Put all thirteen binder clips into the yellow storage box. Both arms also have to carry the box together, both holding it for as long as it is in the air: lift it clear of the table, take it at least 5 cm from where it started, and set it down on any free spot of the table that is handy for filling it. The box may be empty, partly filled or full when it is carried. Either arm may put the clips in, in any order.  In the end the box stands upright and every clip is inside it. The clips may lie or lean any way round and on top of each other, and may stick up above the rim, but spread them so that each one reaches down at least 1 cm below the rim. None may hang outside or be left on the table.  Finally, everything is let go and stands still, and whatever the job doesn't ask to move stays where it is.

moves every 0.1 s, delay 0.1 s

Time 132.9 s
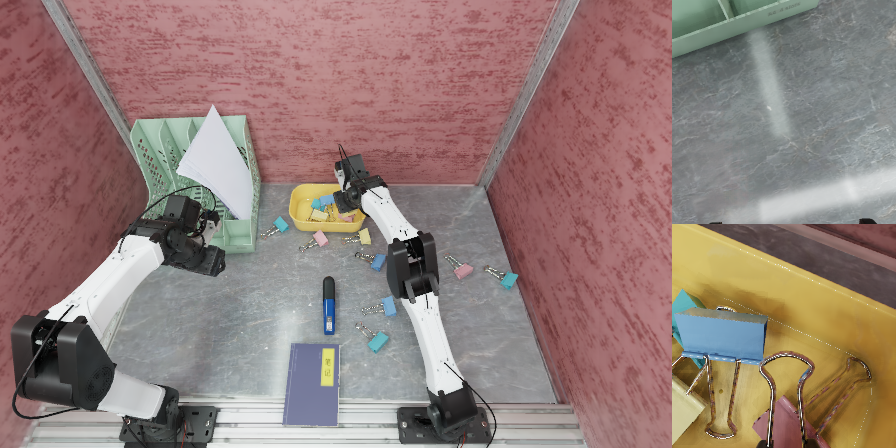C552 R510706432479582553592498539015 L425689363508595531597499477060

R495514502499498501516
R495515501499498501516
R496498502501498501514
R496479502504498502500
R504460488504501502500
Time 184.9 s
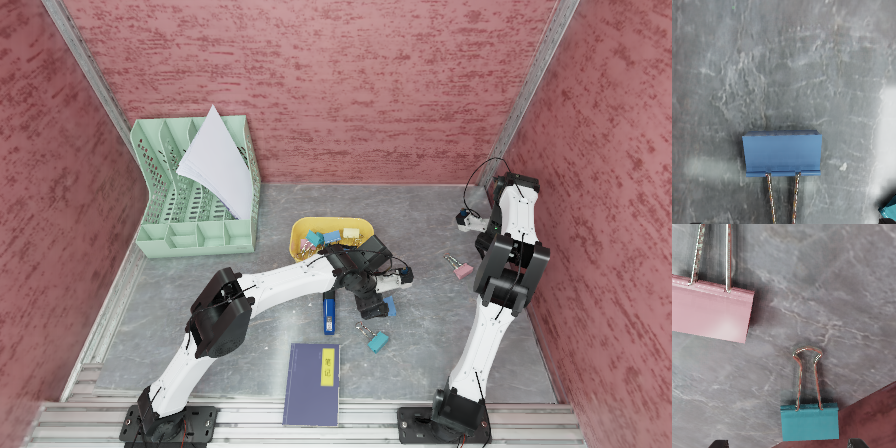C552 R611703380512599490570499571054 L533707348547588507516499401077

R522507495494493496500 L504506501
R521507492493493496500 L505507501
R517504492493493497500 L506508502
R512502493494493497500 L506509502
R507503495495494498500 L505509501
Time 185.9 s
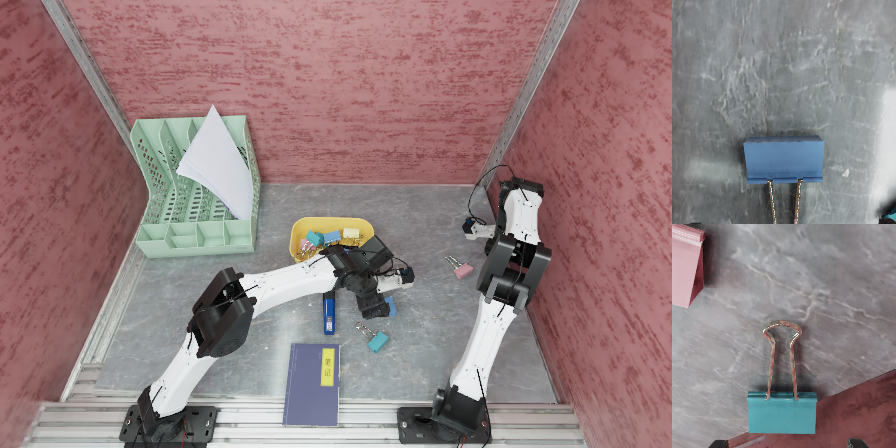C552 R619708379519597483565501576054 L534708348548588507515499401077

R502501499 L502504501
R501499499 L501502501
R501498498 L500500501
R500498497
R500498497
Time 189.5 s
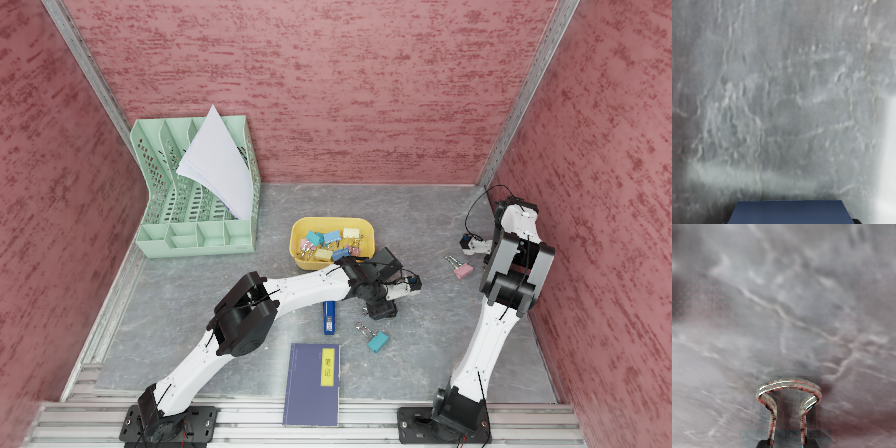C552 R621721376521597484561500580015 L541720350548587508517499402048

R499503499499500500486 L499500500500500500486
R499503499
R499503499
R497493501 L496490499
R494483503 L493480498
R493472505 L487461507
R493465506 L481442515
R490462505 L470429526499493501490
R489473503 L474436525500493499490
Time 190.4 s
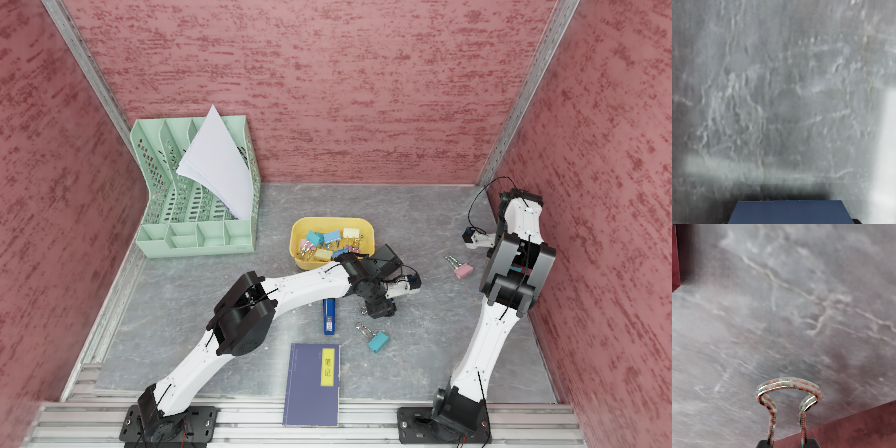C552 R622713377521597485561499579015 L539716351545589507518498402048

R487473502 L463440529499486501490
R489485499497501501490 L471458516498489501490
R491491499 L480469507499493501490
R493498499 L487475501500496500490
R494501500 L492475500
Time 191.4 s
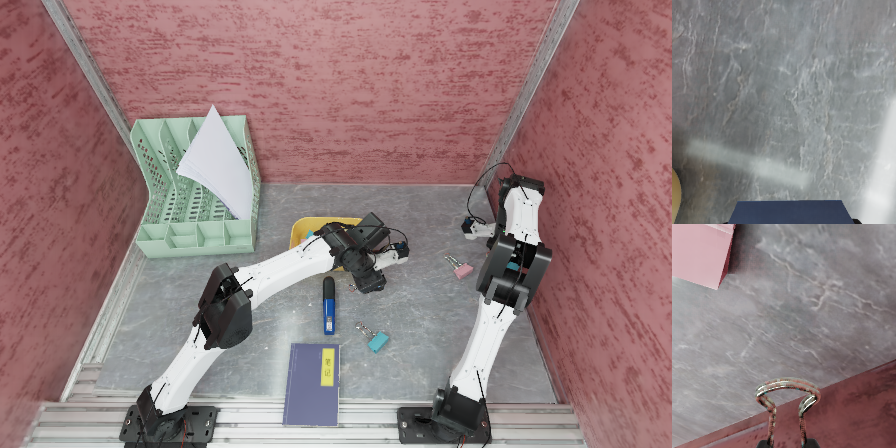C552 R618704378520597483561501579015 L530699359544589512530498405048

L498505502
L499507501
L500506501
L501506500
L501506500
L501506500
L501506500
L501506500
L501505500
L492494505
L484482509499499502490
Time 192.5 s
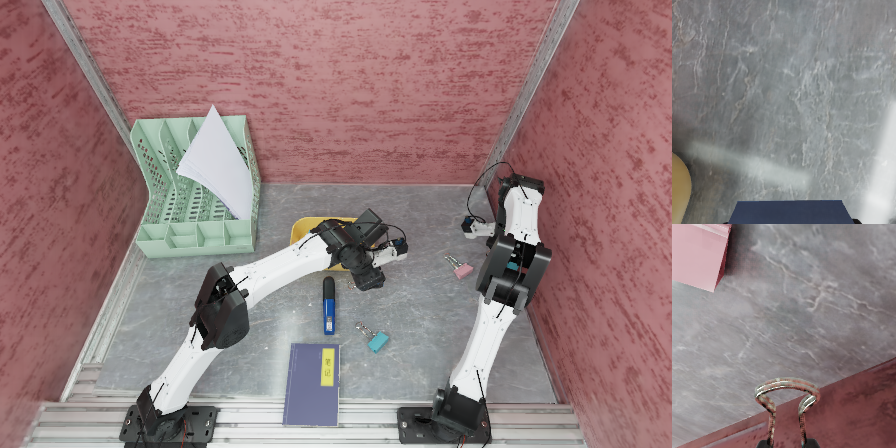C552 R618704378520597483561501579015 L530697359544589513530498405048

L485483508
L478487514
L471499516498500504490
L464501520498501504490
L472499514498501503490
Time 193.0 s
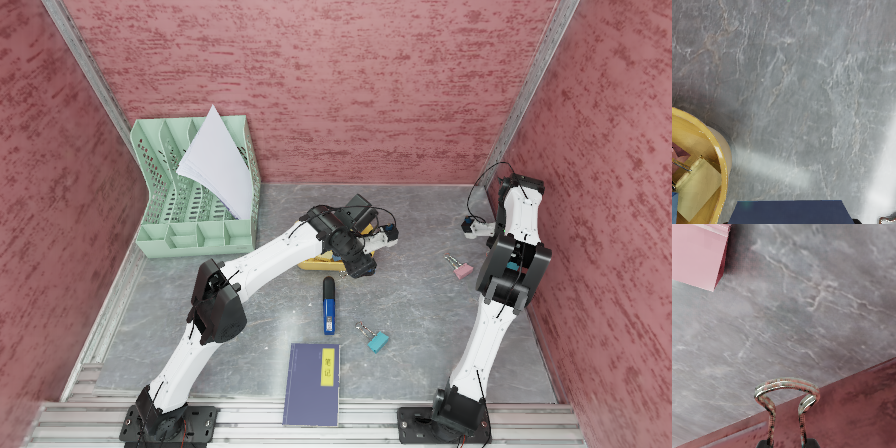C552 R618704378520596483561501579015 L522692366543589515535499406048

L474501514499502502490
L475503513499503502490
L471506517499503501490
L477506511498503501490
R485497502503504502490 L476509513498502501490
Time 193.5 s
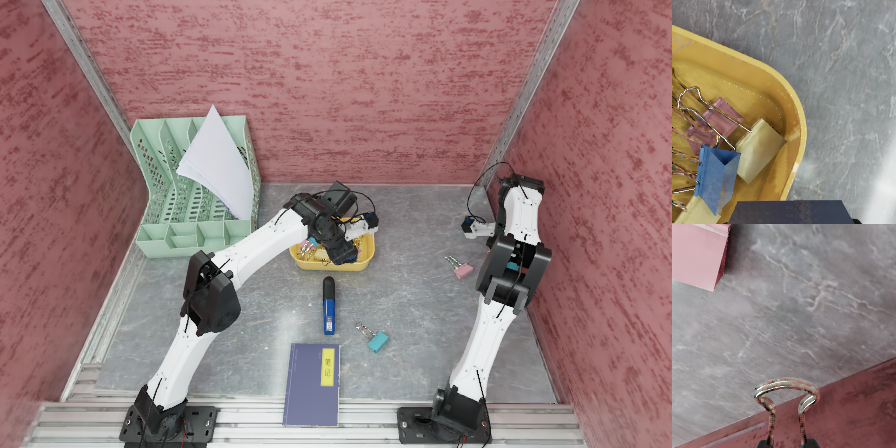C552 R618704378520596483561501579015 L511694376539591515538499408048

R470493504506508504490 L478509515499503501490
R457490506508511506490 L476515516499503501490
R463483509510509505490 L480515513498503501490
R463474512514511504490 L480523514498503502490
R463472512515513505490 L482527515498503502490
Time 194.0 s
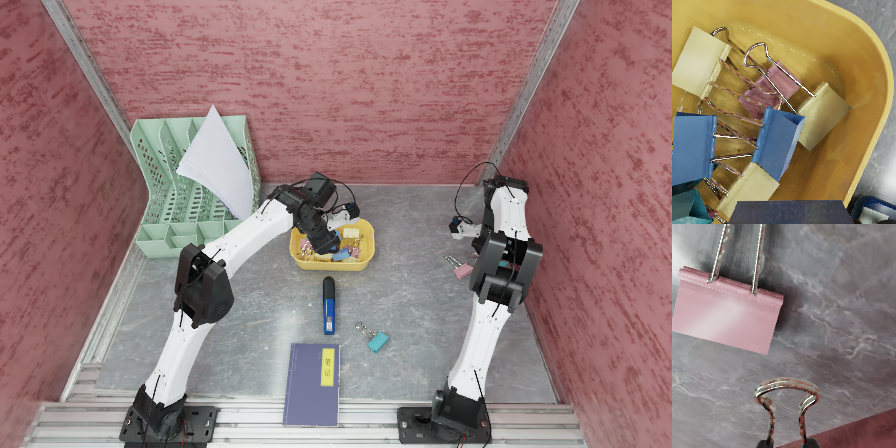C552 R609707378515597481565505576015 L501696384538591516540500408048

R456474510514515506490 L481530518498503502490
R463477511513512506490 L485525514498503501490
R464480510512512506490 L489523512
R466481510512512507490 L495519509500503499490
R463480510511512507490 L501516505500504498490
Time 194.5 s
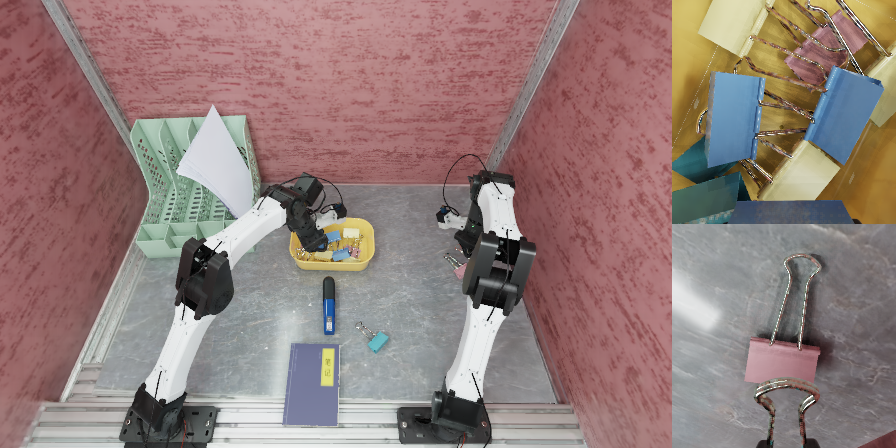C552 R596702381509599489574501568015 L493705391534593514542499409048

R459479511512512507490 L502517502500503499490
R458478511512512508490 L502516499499503499490
R458479510511513508490 L501515497498503500490
R460479511511513509490 L501512497498503500490
R459480511510513509490 L501510497498503500490
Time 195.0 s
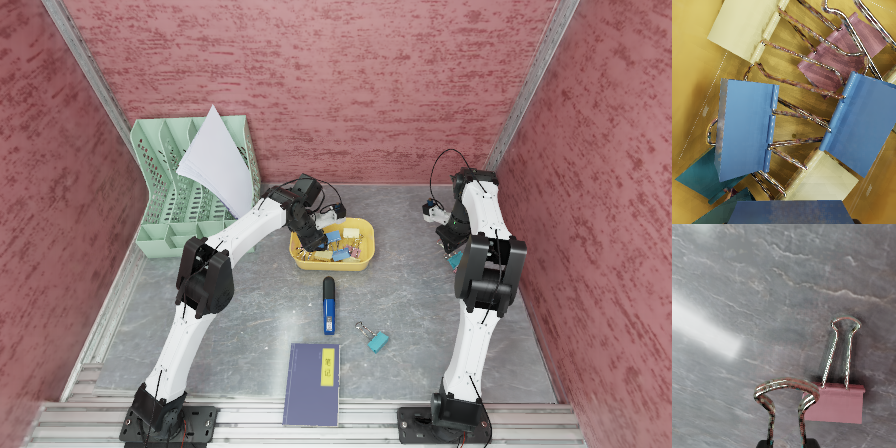C552 R580700383501600494582502557015 L493707393536592516541500409048

R459480510509513509490 L500510497498502500514
R458480510509513509490 L500510497498502500513
R458480509508513509490 L500497498500502499510
R458480509508513510490 L500483499503501498500
R460480509507512510490 L502471489502503498500
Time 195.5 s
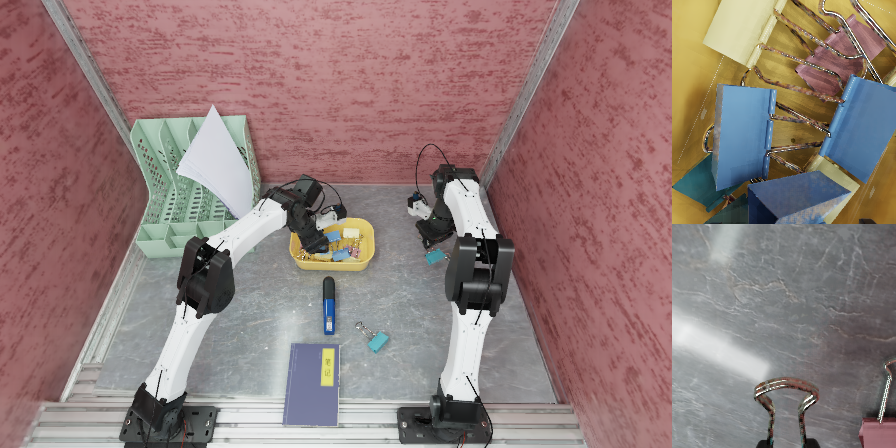C552 R566699385494600498588507547015 L493708394537592515540500408060

R462481510507512510490 L505460479502506498500
R470480509507510508490 L505455476502507498500
R468481511507510508490 L509454468502511498500
R464481513506511509490 L514459463502515498500
R459482514506511510490 L519467456501518499517
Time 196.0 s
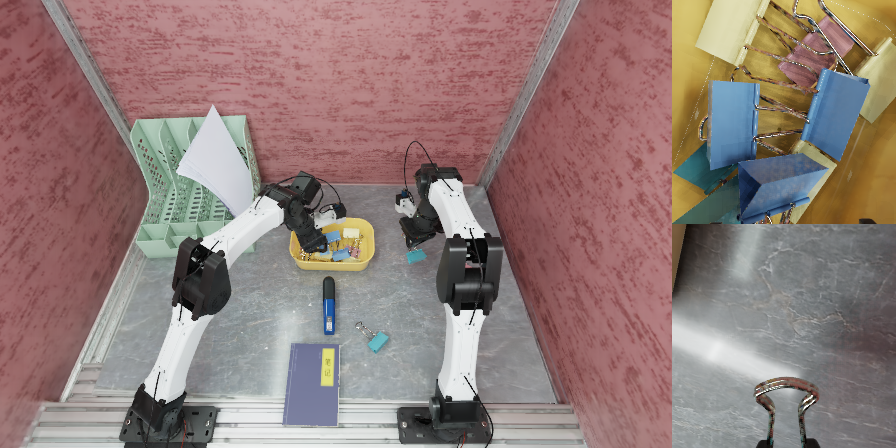C552 R554698386487599498592512537015 L493703390538592514534500406060

R456485514505511511490 L521474454501519499517
R454494512501513511490 L521478452501521499510
R452500513499514511490 L521479451501522498500
R459503512499513510490 L518477459502519497500
R458504510498513510490 L519477458502520497500
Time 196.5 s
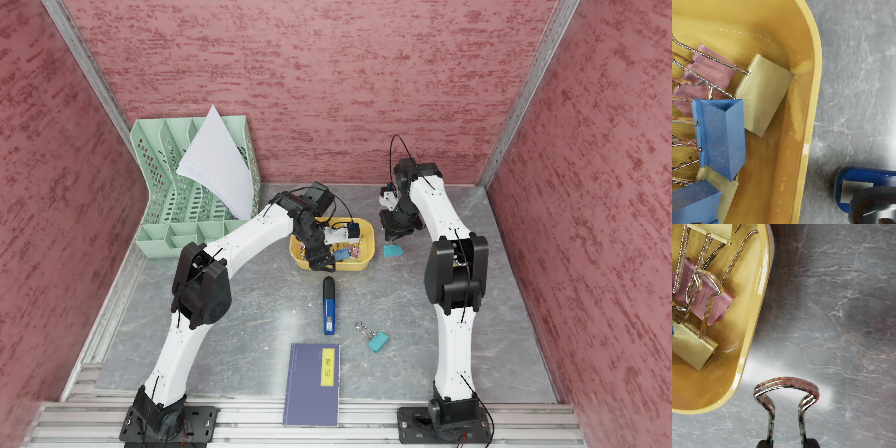C552 R540696389480598501594518527015 L500702377538592504514498401077

R457502512499514511490 L520477457502521497500
R461500513500513510490 L518477461502519497500
R462504512500512510490 L517479460501519497500
R464508512499512510490 L516480460501518497500
R466514512499512510490 L516482459501519497500
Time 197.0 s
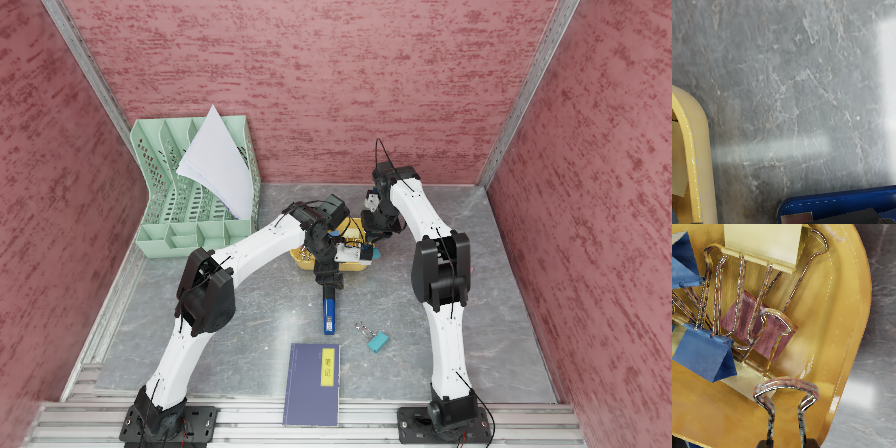C552 R525700390473596498596527512015 L508702363538592494489498401077

R467519512498512510490 L517483457501520498500
R468526512499510510490 L518483456501520497500
R470532511499508509490 L517485457500520497500
R475532509500505508490 L516488458500519498500
R478530509500502507490 L515491459499519498500
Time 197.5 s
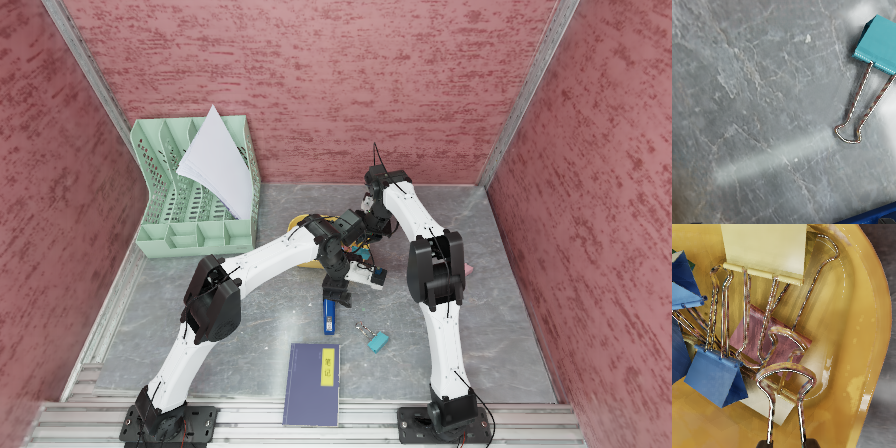C552 R520703391469595499595531498015 L515703350537592485466498406077

R479527508501500506490 L516495459499519499500
R479527508501499506490 L517498459499520499500
R480527507501498505490 L512497470499514499500
R480527507501498505490 L506497480498509500500
R481527507501498505516 L506498479498510500500
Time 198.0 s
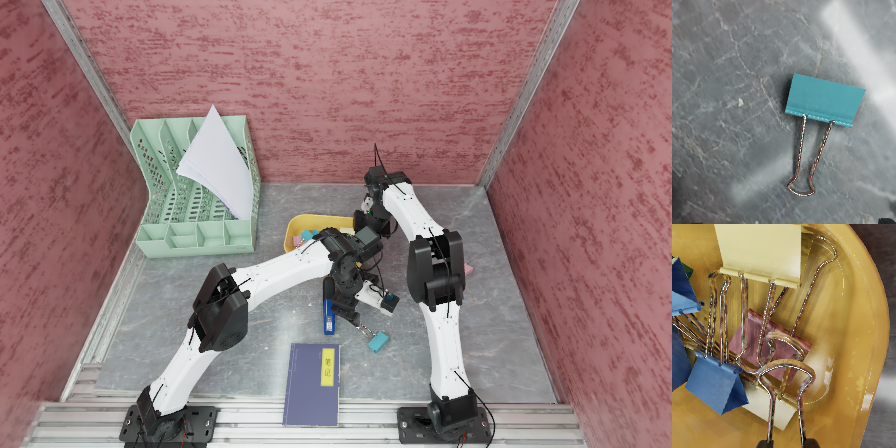C552 R519704391467595499594533495015 L522704338534592478447500415077

R481527507501498505516 L511502474498513500500
R486511506501497504514 L512504471498514500500
R497482504502499504500 L512505470498514501500
R505462506504500503500 L508502474498511501500
R516454504507498502540 L505500482498507500500
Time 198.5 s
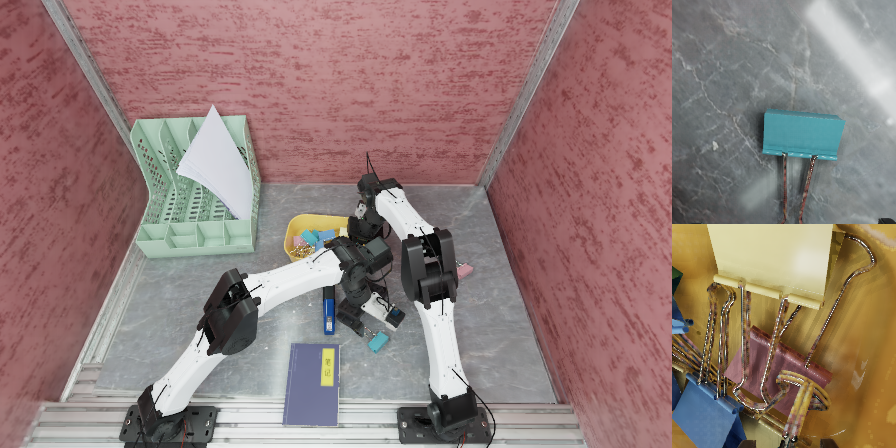C552 R515710392466594497594534496030 L525708332530592474436499423077

R525452499508495500540 L503500486498504500500
R534451496509493498528 L503501488498503500500
R544451495511492496509 L502503488498503500500
R550453495512492495500 L503504488498503500500
R553457493513491494500 L503504487498502500500
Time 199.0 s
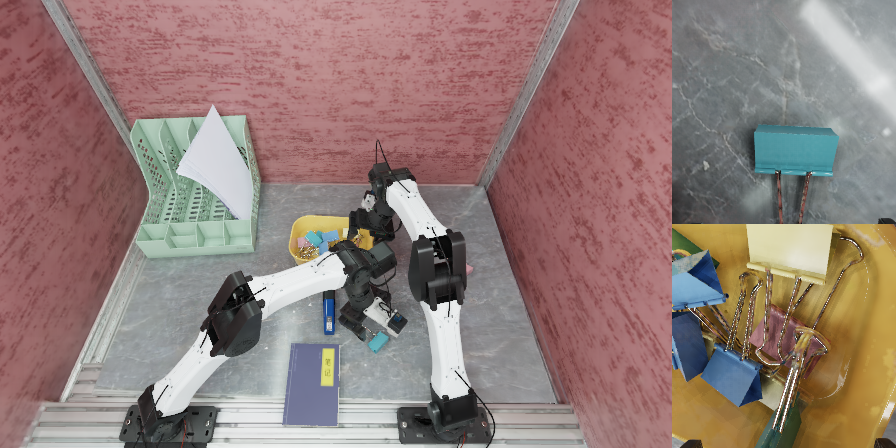C552 R523700391467594499594533504077 L526709331530592473434499425077

R539466493510492495500 L503503487498502500500
R538473493510491495500 L501502488498502501500
R541478493510490494500 L501500489
R547479490511490494500 L501499489
R540477495511492495500 L501499489
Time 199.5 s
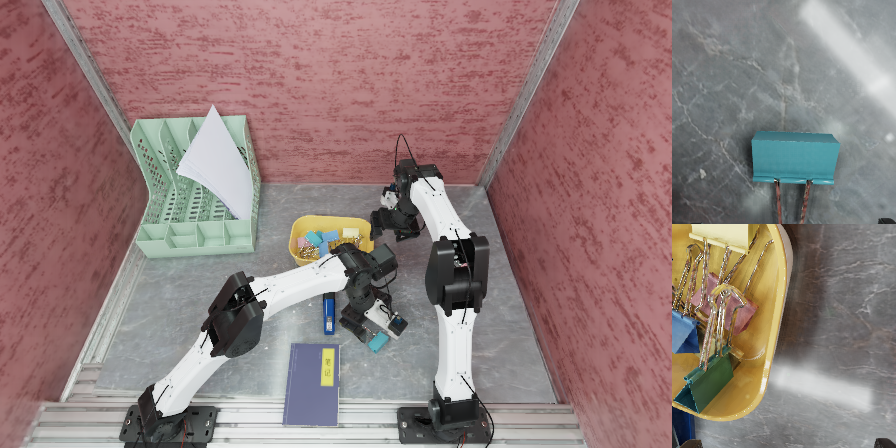C552 R538695388472596501595527514077 L527710330529592473433499425077

R541477498512492495500 L501498490
R541481498512490494500 L500498491
R546485494511489494500 L499498494
R538484495510491495500 L499499497
R540484497510492494500 L499499499
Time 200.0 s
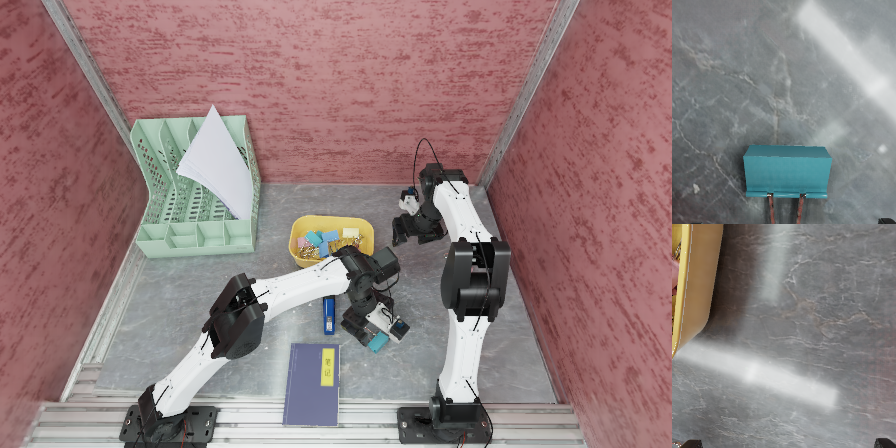C552 R553696385477597503595522523077 L528710328529591472432499427077

R541486496510491493500
R544489494510490493500
R537487496509491494500
R534487498509492494500
R529487499508492495500
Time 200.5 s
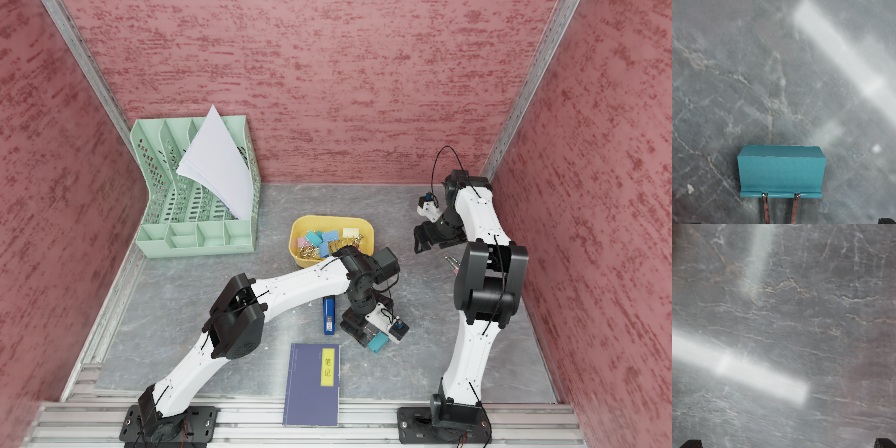C552 R567698382482598504594516531077 L527710327528591471432498427077

R526488497507493495500
R523487498507494495500
R522487498507496496500
R519486498507496496500
R517485499506497496500
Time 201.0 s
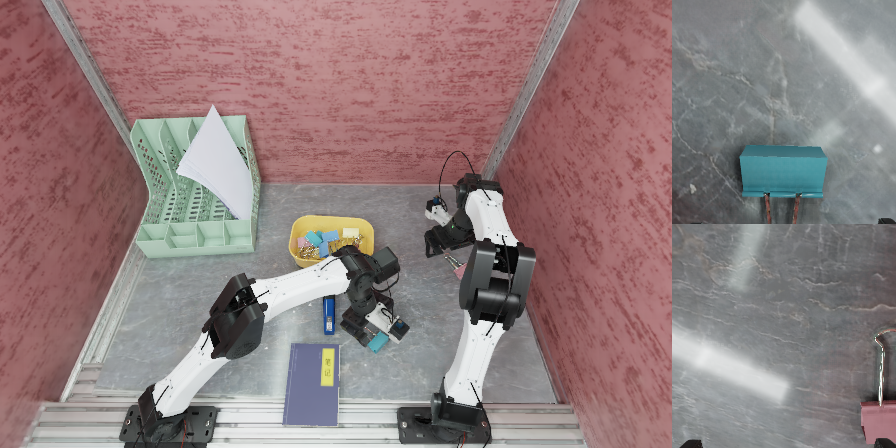C552 R575700381485599504592512538077 L527710327529591471432498427077

R515484499506497496500
R515484499506497497500
R516484499506498497500
R514484499506499497500
R511484500506499498500
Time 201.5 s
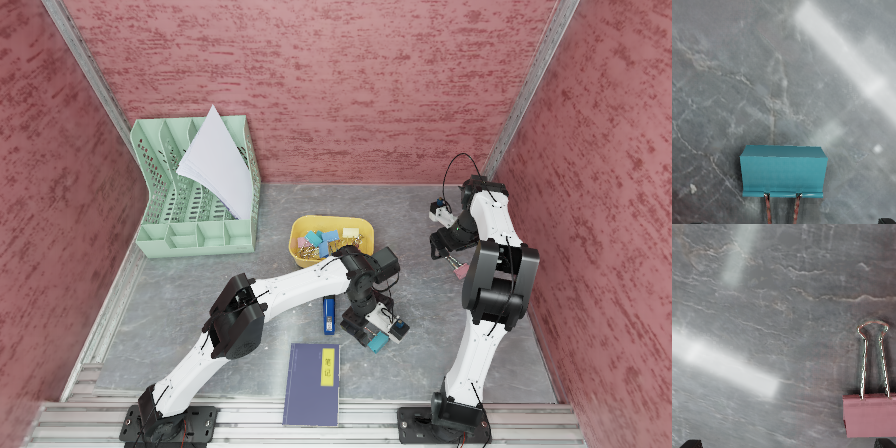C552 R579701380487599505591510541077 L527710327529591471432498427077

R507484500506499498500
R507484500506499498500
R507484500505500498500
R507483500505500498500
R506484500505500498500
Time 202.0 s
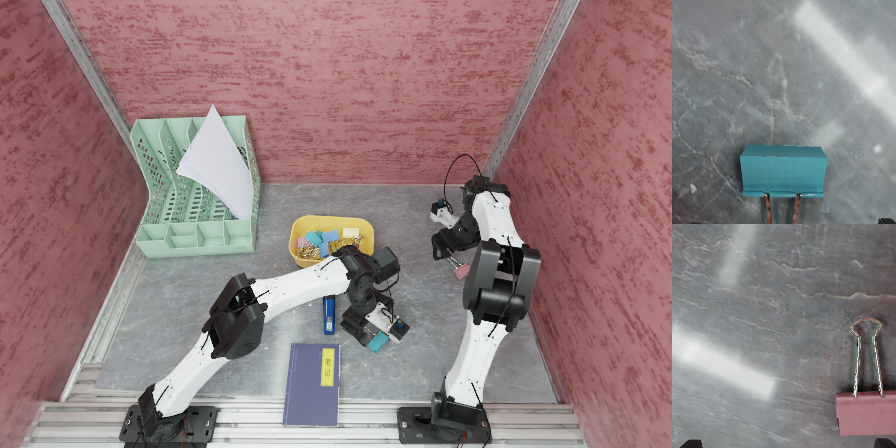C552 R580700380487599505590509542077 L527710327529591471432498427077

R503488500504500499500
R501495500
hold
R500504500
R500504500
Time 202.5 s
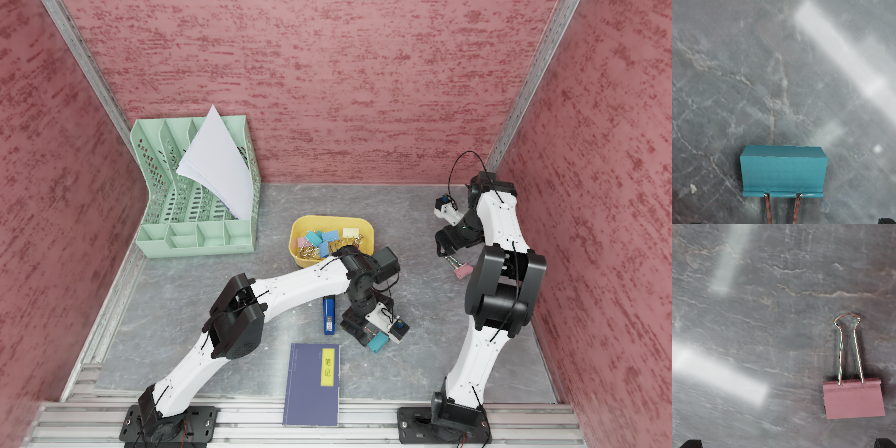C552 R581696380489599510590506543077 L528710327529591471432498427077

R500503500
R500503500
R500503500
R499503500
R499503500
R500503500
R499503500
R513509497499498498500
R527514494498495497500
R535517493498494495500
R533516494498493495500
R525515495498492495500
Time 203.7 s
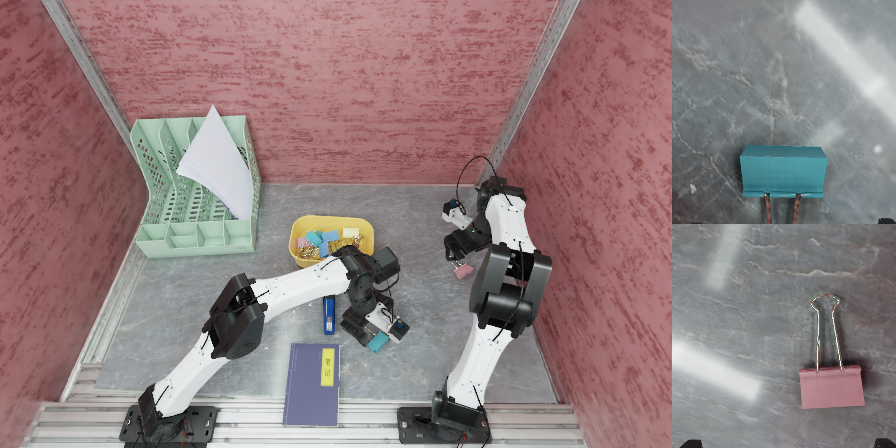C552 R589699378491599509590505544077 L527710327529591471432498427077

R519513497499492495500
R517512497499493496500
R512509498499495497500
R509510499499497498500
R505511500499498498500
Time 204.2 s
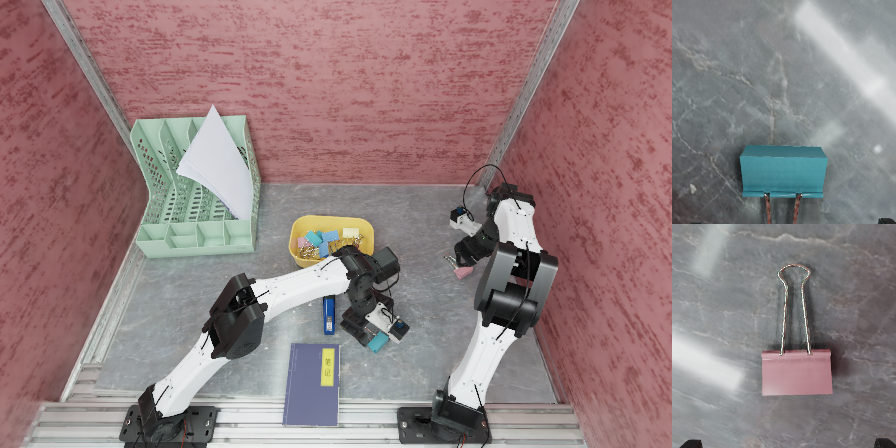C552 R596703377494599508587501550077 L527710327529591471432498427077

R503513500
R503513500
R503513500499498499500
R504512500
R504510500
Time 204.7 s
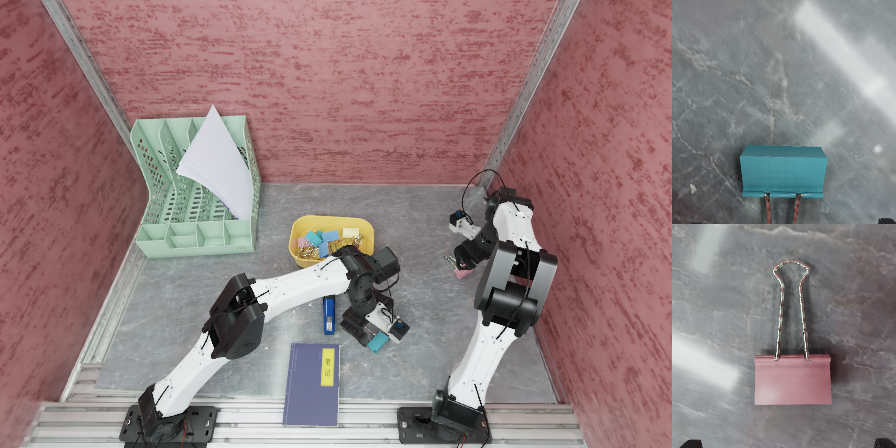C552 R596706377494600508586501552077 L527710327529591471432498427077

R503507500
R502505500
R502504500
R501504499
R501503499
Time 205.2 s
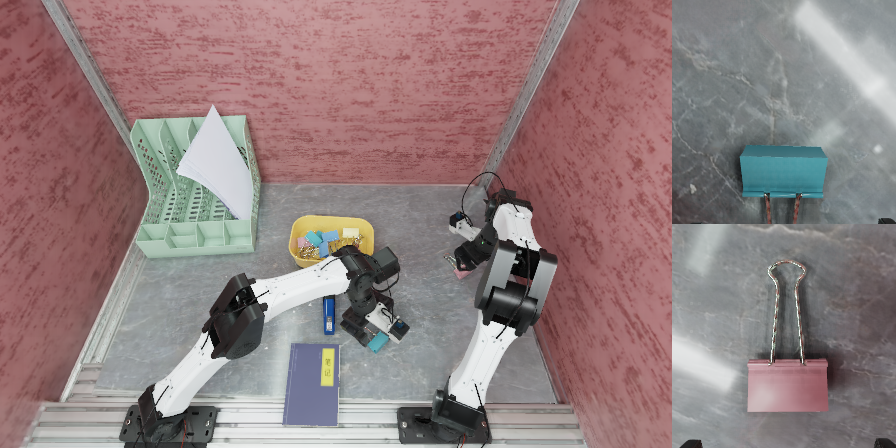C552 R597708377495600508585501552077 L527710327529591471432498427077

R501502499
hold
hold
hold
R500512500 L503510497499502499500
R501524500 L507521495499504499500
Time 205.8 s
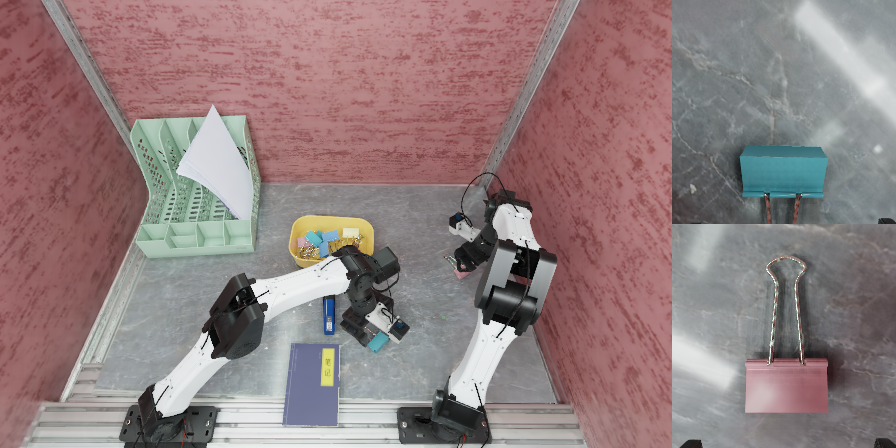C552 R597709377495600507585500552077 L527710327529591471432498427077

R500529501 L508526493499504499500
R501528504 L508526491499503499500
R501518507 L508520491500503499500
R501512508503500498500 L508515492500502498500
R501508507 L507512494
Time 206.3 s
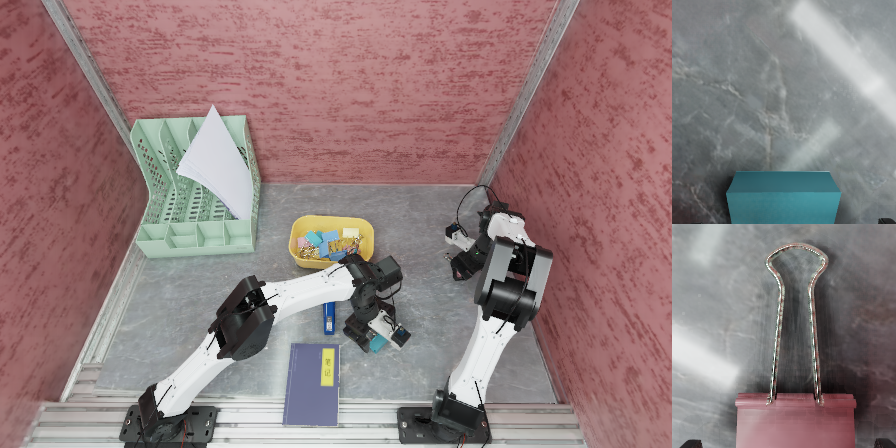C552 R597719376494600504585503552077 L529717326527591470431497428077

R500507506 L504512495
R499505504 L502510495
R499502503 L501509495
R499500502 L500507495
R499499502 L500506495
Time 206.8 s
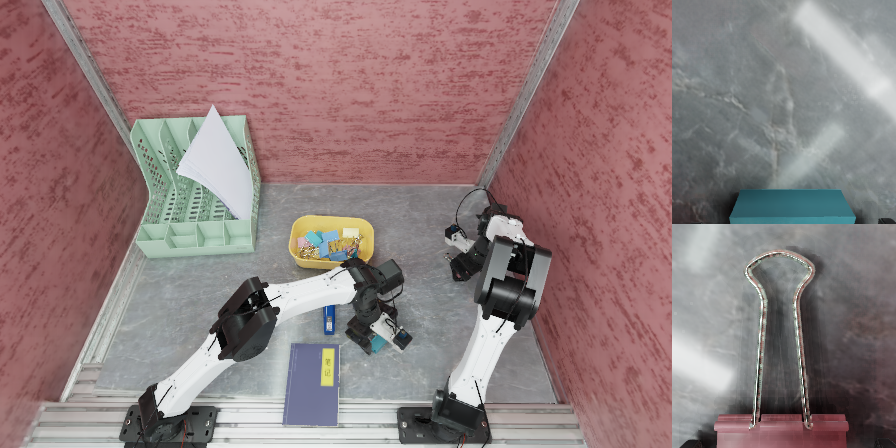C552 R598722377496600506585500552077 L531719325529591471430499428077

R498500501500501500489 L500506495499501500490
R498500501500501500489 L500506495499501500490
R499500501500501500461 L500505496499501500460
R499500501500501500466 L500502497499501500466
R499499501500501500483 L500501499500500500483
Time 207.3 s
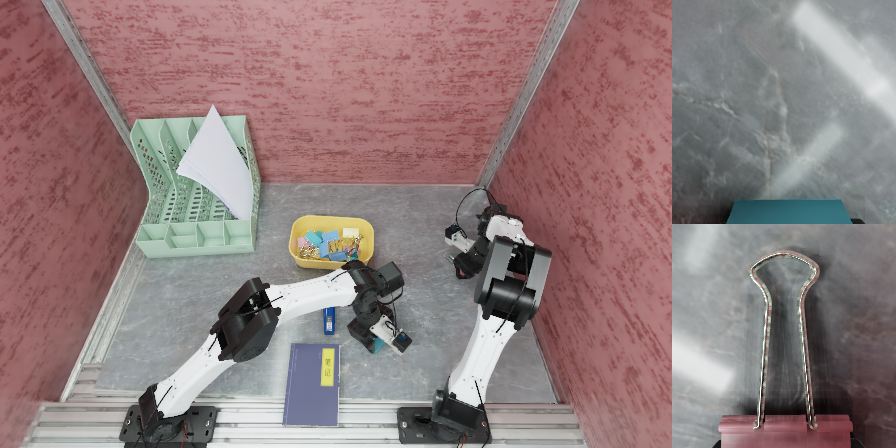C552 R598722377496600506585500552050 L531721324528591470430498429050

R499500501500500500486 L500501499500500500486
R499500501500500500486 L500501499500500500486
R499499501500500500486 L500501499500500500486
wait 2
R500489500 L498490501
R500478500 L496480503
R488459503 L492461511
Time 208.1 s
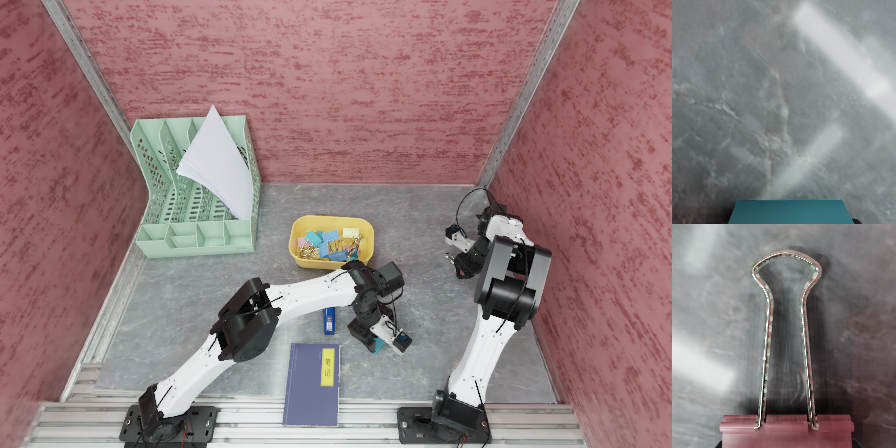C552 R598721377496600506586501551049 L531721324529591470430498429048

R477443507 L489441520
R459437509 L482432536501493499490
R447434509 L470438548500484501490
R461449503 L466465537498486504490
R481466497 L474477521498490504490
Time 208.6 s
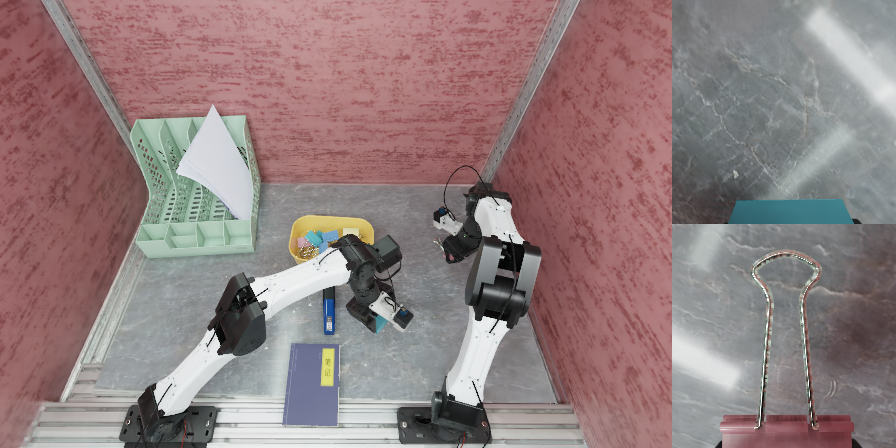C552 R585706383496600506584501554049 L529705334533590472435500424048

R498480492500504500490 L487479506500496502490
R505484493501504500490 L495479499
R505484497503502500490 L497478499
R505484499503502499490 L498478502503499498490
R504485499504501499490 L498480503503499498490
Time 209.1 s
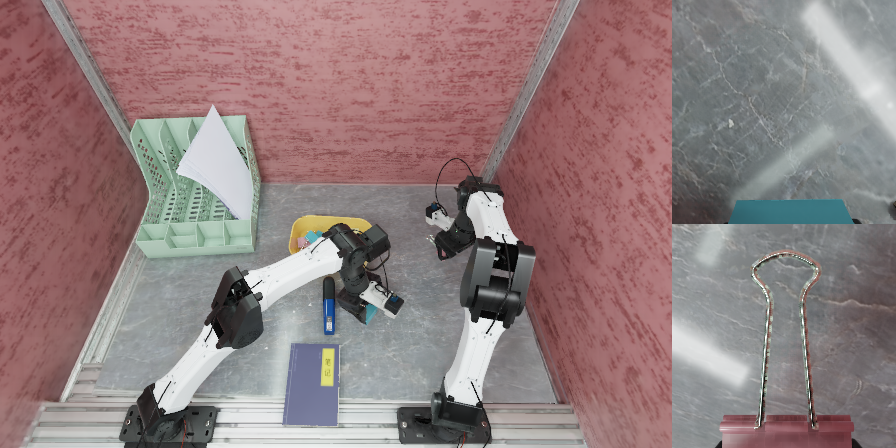C552 R581703381495600503585502553049 L524704337530591471440495420048

R502488501503500500490 L498483503503499498490
R501492501 L499485503503500498490
L499490503
R499502501 L499497503
R499502501 L499502502
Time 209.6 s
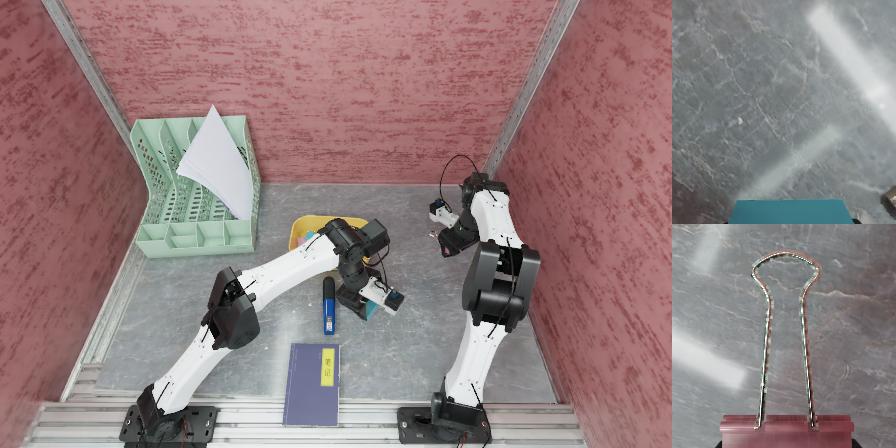C552 R582699381496600506585500552048 L524698337533591474440498420048

R499502501 L499504501
R499502501 L500504500
R499502501 L500504500
R499502501 L500504500
R499502501 L499504500
R499502501 L499504499
R499502501 L500504499
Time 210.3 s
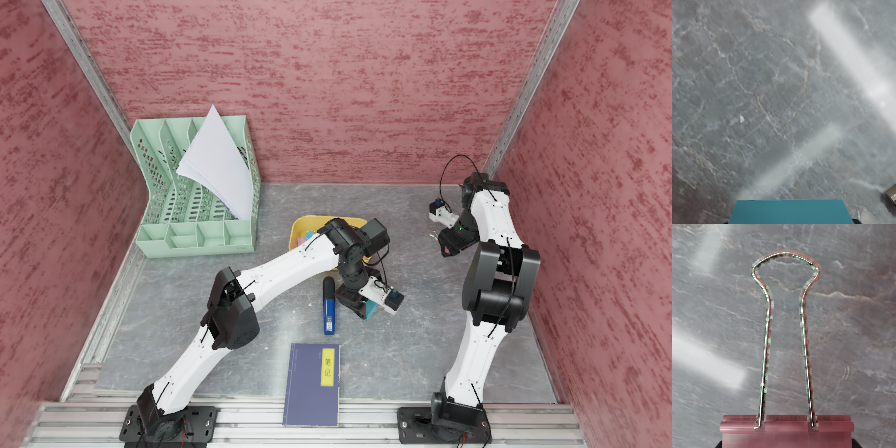C552 R582699381496600506585500552048 L524698338532591474440499420048

R499502501 L499504499
R500502500 L493493508499493501490
R500502500 L486483517499487501490
R500503500 L486481517499487501490
R500503500 L482478525500484500490
R500503500 L481478528501483500490
R500502500 L481481531501482499490
R500502500 L480485534501481499490
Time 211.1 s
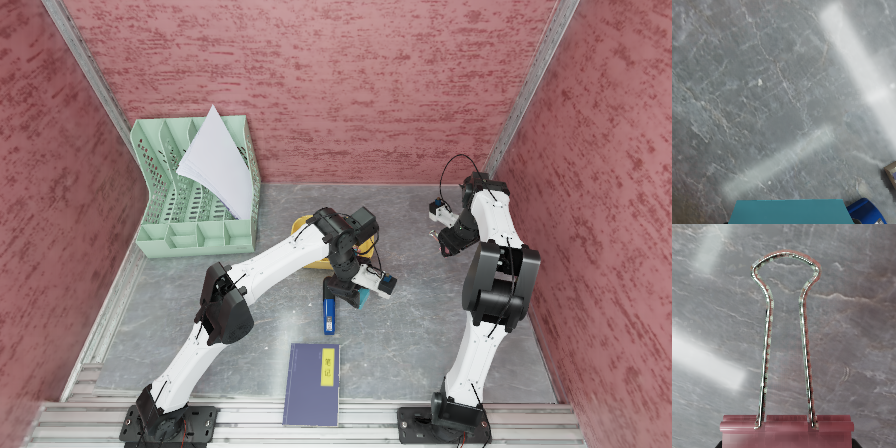C552 R582699381495600507585500553048 L518694345534591478453497412048

R500502500 L480490535500481500490
L482492537501481499490
L483495540502480499490
L483497543502478498490
L486498537502481498490
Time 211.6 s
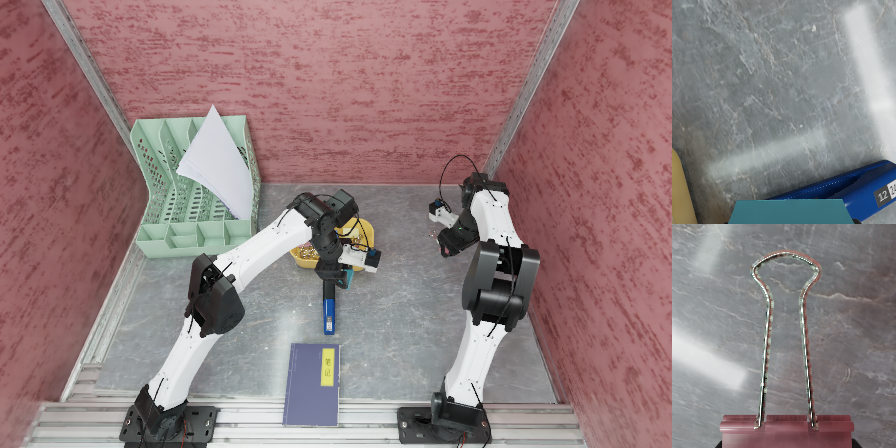C552 R582699381495600506585501553048 L510693357536592485474495404048

L485498539502480498490
L485498541503480498490
L488498537503482498490
L488501538503482498490
L489505538503482498490
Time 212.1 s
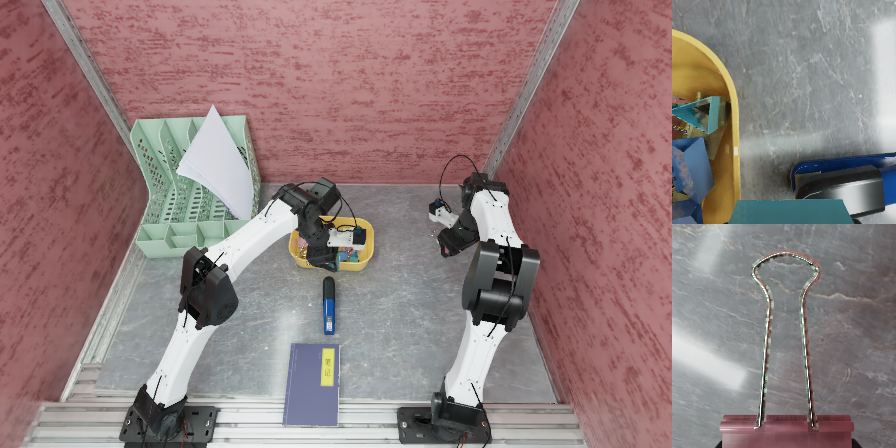C552 R582699381495600506585501553048 L502694370538592494496495400048

L489510539503482499490
L488514541502481499490
L488521541501480500490
L489526542501480500490
L491530541501480500490
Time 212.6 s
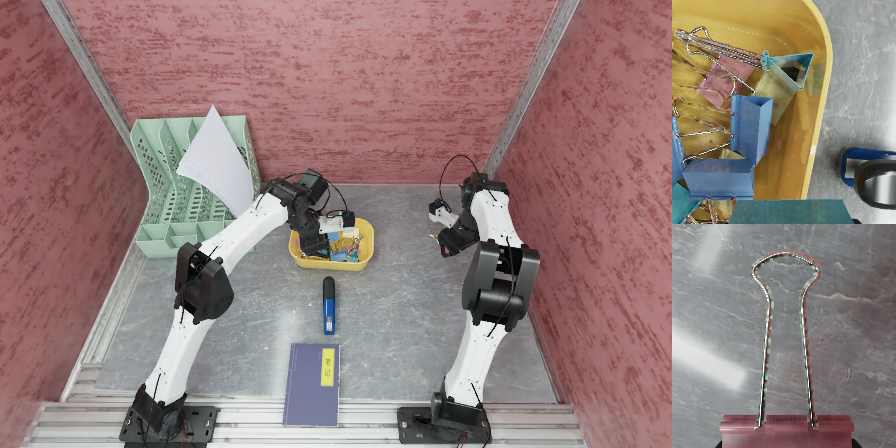C552 R582699381495600506585501553048 L497696381539592503516496401048

L492531540502480499490
R489490502501496499490 L495531535502483499490
R479481504502492499490 L497534530502485499490
R471478505503490498490 L499533523501489500490
R464480505503488498490 L500531517500492500490
